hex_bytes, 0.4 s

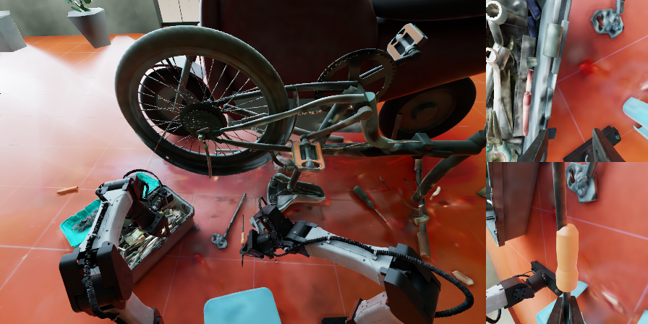R -10 741 291, -72 70 1, 70 72 -3, 6. L -292 721 350, 33 94 -4, 86 -32 -40, 40. Camera 887, -1 72 69, 100 2 0

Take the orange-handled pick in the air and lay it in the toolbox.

7625F69C99818FA8BDFFF87A9EB8566DF87170790A
